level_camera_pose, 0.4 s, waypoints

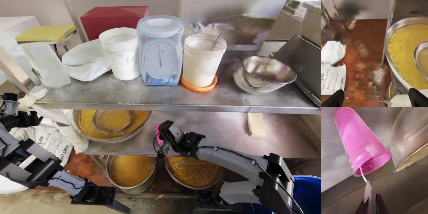R 15 611 385, -23 62 75, -86 -49 15, 11. L -621 486 413, 2 53 85, 100 1 -3, 92. Camera 810, -2 74 67, 100 3 0
R504653346477562575414451515011 L345621353502553585600501497092

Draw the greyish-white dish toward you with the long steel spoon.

R505637343477556580417446513000
